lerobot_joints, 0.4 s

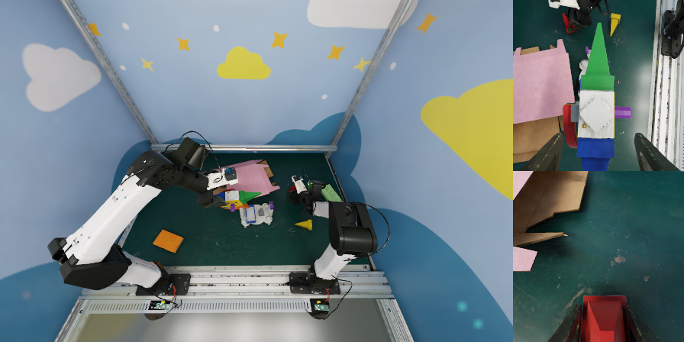R joints -4 102 41 19 -22 -18, 421 -275 39, 72 32 -61, 40 -92 -1, 38. L joints -38 91 111 -81 22 39, 235 48 317, 13 -56 -81, -99 -16 -5, 66. Camera -52 -56 800, 63 -2 -78, -1 -100 2
{"right_j1.pos": -3.7, "right_j2.pos": 101.6, "right_j3.pos": 40.9, "right_j4.pos": 19.0, "right_j5.pos": -22.4, "right_j6.pos": -18.0, "right_grip.pos": 41, "left_j1.pos": -37.9, "left_j2.pos": 90.6, "left_j3.pos": 110.7, "left_j4.pos": -81.3, "left_j5.pos": 21.6, "left_j6.pos": 39.0, "left_grip.pos": 72}

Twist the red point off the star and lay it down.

{"right_j1.pos": -3.6, "right_j2.pos": 104.7, "right_j3.pos": 39.9, "right_j4.pos": 23.2, "right_j5.pos": -22.3, "right_j6.pos": -18.0, "right_grip.pos": 34, "left_j1.pos": -41.6, "left_j2.pos": 94.2, "left_j3.pos": 109.0, "left_j4.pos": -76.5, "left_j5.pos": 19.7, "left_j6.pos": 37.6, "left_grip.pos": 71}
